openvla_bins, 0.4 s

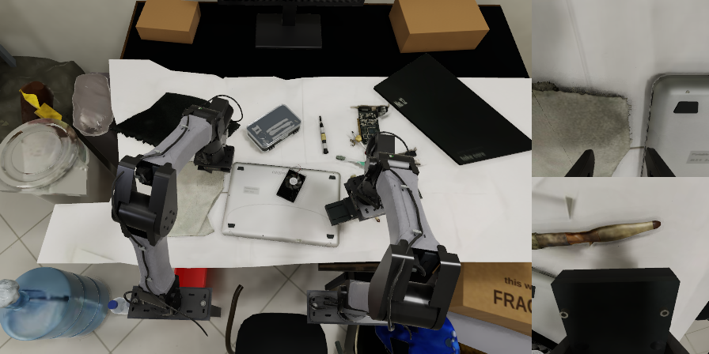R 245 75 849, 1 38 93, 29 89 -36, 57. L -137 -21 938, 1 43 90, 99 9 -5, 44. Camera 899, -1 -41 -91

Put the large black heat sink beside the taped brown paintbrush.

166 133 127 129 126 122 111 128 128 128 128 128 128 120
